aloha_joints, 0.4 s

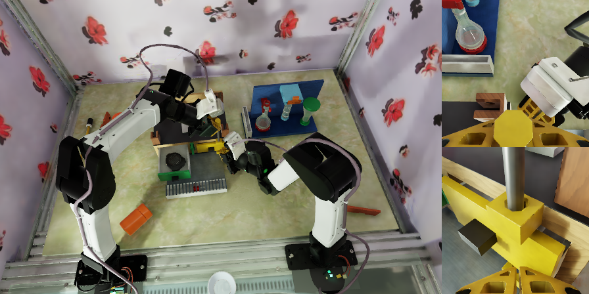R joints 32 110 32 55 -11 -4, 354 -44 41, 66 65 -38, 69 -72 -2, 0. L joints -30 113 96 -41 41 46, 369 -26 171, 4 -76 -65, -100 -5 1, 16. Camera -117 -19 841, 52 -2 -85, -7 -100 -2
[-0.530, 1.971, 1.679, -0.711, 0.708, 0.794, 0.17, 0.565, 1.913, 0.555, 0.967, -0.194, -0.076, 0.00]

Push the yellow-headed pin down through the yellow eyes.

[-0.530, 1.971, 1.679, -0.711, 0.709, 0.794, 0.00, 0.551, 1.939, 0.586, 1.004, -0.192, -0.074, 0.00]
